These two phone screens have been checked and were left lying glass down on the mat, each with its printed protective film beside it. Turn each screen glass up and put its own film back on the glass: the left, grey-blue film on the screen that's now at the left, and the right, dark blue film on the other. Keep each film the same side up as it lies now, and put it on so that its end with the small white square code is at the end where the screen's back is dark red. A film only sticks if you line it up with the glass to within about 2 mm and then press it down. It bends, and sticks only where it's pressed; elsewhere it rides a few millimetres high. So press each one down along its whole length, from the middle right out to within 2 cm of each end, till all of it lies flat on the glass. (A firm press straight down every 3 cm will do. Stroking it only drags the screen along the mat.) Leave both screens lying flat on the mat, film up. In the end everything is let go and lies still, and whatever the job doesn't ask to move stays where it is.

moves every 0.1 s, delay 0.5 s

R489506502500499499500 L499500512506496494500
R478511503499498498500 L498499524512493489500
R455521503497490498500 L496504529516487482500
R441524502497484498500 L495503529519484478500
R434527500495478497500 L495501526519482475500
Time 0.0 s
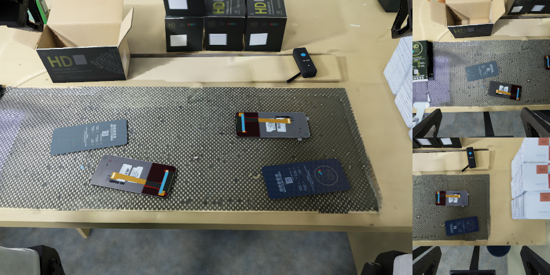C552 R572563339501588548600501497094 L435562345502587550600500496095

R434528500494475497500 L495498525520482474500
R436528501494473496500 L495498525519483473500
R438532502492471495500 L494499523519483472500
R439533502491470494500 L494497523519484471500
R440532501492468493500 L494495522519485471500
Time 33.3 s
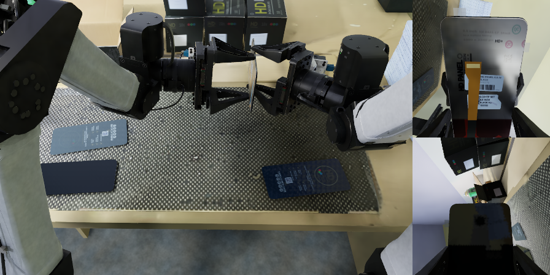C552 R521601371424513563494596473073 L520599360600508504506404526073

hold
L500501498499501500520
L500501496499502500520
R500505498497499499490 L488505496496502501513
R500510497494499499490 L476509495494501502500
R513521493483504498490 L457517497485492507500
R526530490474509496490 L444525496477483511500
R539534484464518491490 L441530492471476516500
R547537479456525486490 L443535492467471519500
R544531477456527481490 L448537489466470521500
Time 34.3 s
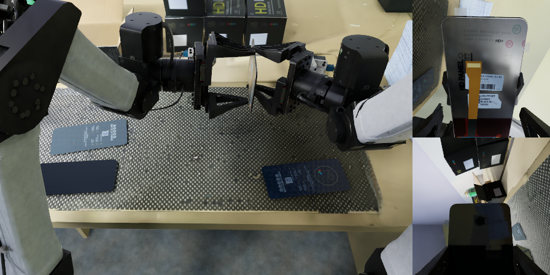C552 R521602370424514563494596472073 L518599361600508504507404528092

R543524478458526478490 L449539487465470522500
R541521478460524474490 L450539485465471524500
R540520476461523472490 L450538483465471525500
R536518475462521470490 L451534483465472525500
R536516475464520469490 L451528484466473526500
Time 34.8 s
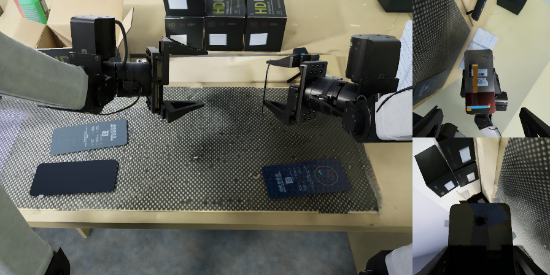C552 R533608366443547567493579439073 L494602362590530532508417556092

R537517476464518466490 L451525483466474526500
R537518476465517464490 L450524480466474527500
R535516477466514462490 L449524478465476527500
R535514478468513461490 L449524477464477527500
R534513480470510459490 L448527477462479528500
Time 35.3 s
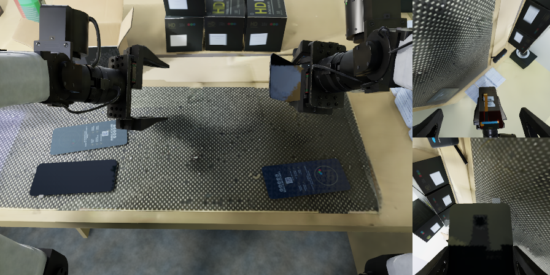C552 R542606364475578557496557418073 L478607360566561543505439579092

R534512481472507457490 L447529474461481528500
R528515488476504458490 L445528477462484527500
R523518496480501460490 L444526481464486526500
R519534500486500469490 L445529490471490521500
R517549502491499477490 L446533495476493516500
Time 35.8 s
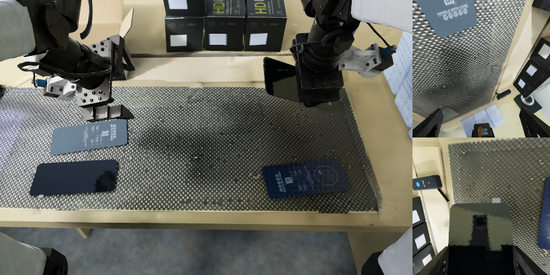C552 R549611364521594526502526403073 L461608360529590532495468595092

R517551495492500486490 L459536493483495509500
R515550491493501491490 L472536492489497504500
R513535489493501493490 L488526487491499502500
R513523488493501493490 L495521484490500501500
R514516487493501493490 L498517483490500501500
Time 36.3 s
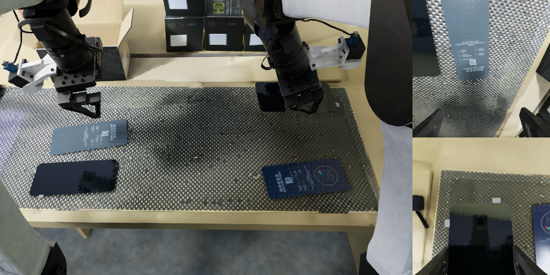C552 R551622367549586512508509401073 L444614364504599511485490598092

R515515484491501493490 L498517483490500501500
R515512484491501492490 L498517483490500501500
R514509485491501493490 L498517483490500501500
R513506486492501493490 L498517483490500501500
R514505486492501493490 L498517483490500501500
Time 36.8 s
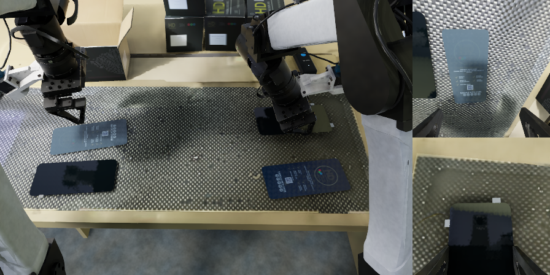C552 R552635366552585510509507401073 L437619365501600508482492598092

R514505486492501493490 L498515484490500501500
R514505486492501493490 L498509488493500501500
R512504486492500493490 L499503492496500501500
R509502488494500495490 L499500495
R507501491496500497490 L500499498
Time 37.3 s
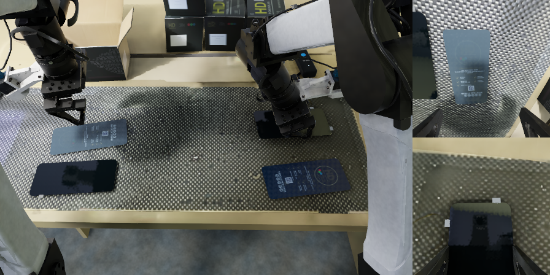C552 R553637366552585510509506401073 L437622363501600504483496598092

R504500494497501498490
R502500496
R500501498
hold
R498501501
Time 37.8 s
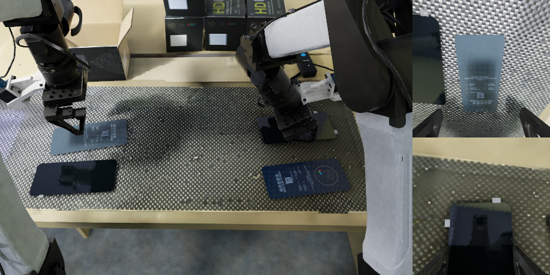C552 R555638363557582506509500400073 L437624360500600499483501598092

R498501502
R498501502
R498501502
R498501502
R498501502
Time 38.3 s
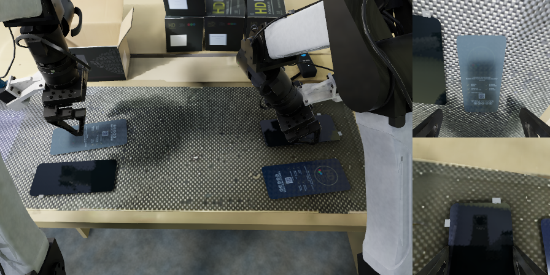C552 R556638362558581504509498400073 L437624360500600499483501598092

R498501501
R498501501
R498501501501500502519
R498501501501500502519
R498501501501500502514
R498501501
R498501501
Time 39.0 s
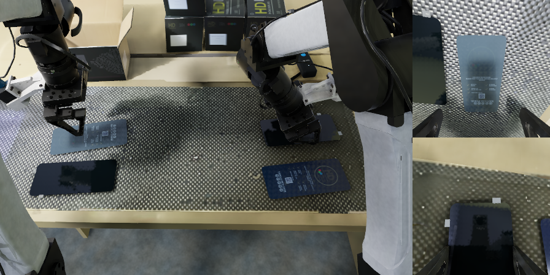C552 R556638362559581503508498400075 L437624360500600499483501598092

R498501501
R499501498499499501500
R500500496498499501500
R497490490495499503500
R494481486492499506500
R483466475490498521500
R473453466489497534500
R471447459495496543500
R472451452499495546500
R481469443500495538500
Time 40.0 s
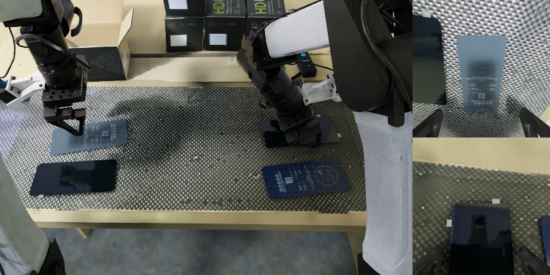C552 R555637361554584500507496400091 L437624360500600499483501598092

R487483444502495530500
R494497456501496515500
R501505469501497503500
R502504487501498498500
R503501495502499497500
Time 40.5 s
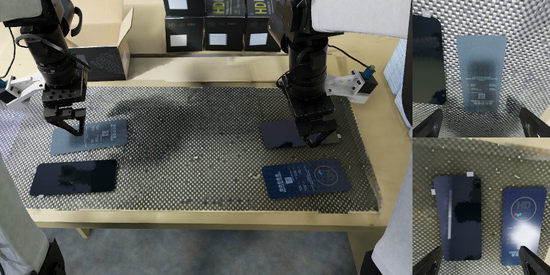C552 R548622347510599499509498400091 L437624360500600499483501598092

R502495500503499497500
R502494501503499497500
R502494499502499497500
R502494499502498497500
R502495499502499497500
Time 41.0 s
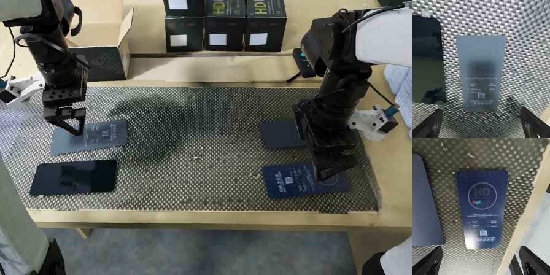C552 R547624334498600496510496401091 L437623360500600499483501598092

R503496499501499497500
R503499498
R503500498
R502500498
R501500498
